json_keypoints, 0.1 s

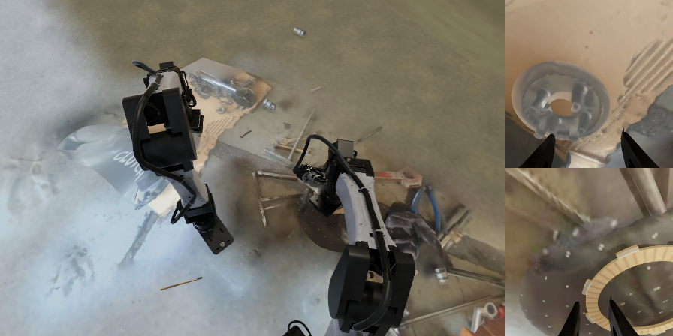R 296 49 40, 0 -2 -100, 99 10 0, 25. L 113 484 57, 1 0 -100, 80 -61 1, 62. Camera 0 0 812, 24 32 -92, 79 -61 0
{"right": {"points": [295.9, 51.3, 159.7, 273.8, 46.5, 39.7, 318.8, 51.2, 39.8]}, "left": {"points": [111.7, 483.3, 177.0, 145.5, 458.9, 57.3, 80.6, 508.4, 56.7]}}

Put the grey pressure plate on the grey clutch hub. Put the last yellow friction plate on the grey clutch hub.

{"right": {"points": [293.6, 51.9, 158.0, 271.8, 47.9, 37.8, 317.5, 52.7, 38.2]}, "left": {"points": [113.1, 480.0, 162.8, 143.4, 450.8, 43.1, 82.6, 506.2, 42.5]}}
